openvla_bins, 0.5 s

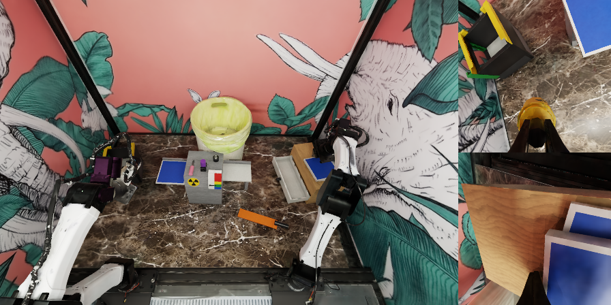R 399 13 974, -11 26 96, 21 95 -24, 0. L -376 125 758, -18 9 98, 87 48 12, 17. Camera 904, 3 -63 -77

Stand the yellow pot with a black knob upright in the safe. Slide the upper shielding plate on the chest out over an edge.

129 129 125 128 128 127 0 96 96 147 131 122 89 0
